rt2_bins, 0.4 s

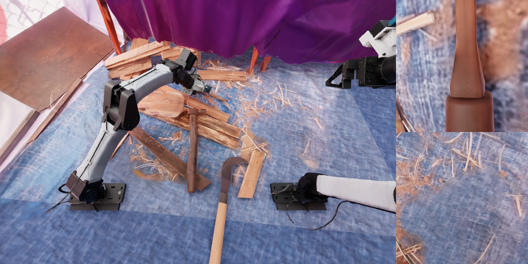R 275 -427 307, 47 1 -88, 0 -100 -1, 95. L 509 0 22, 32 -45 -83, -77 39 -51, 33. Camera -34 1 616, 44 0 -90, 0 -100 0

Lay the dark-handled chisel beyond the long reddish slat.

0 128 128 128 128 128 128 0 129 128 129 129 127 129 101
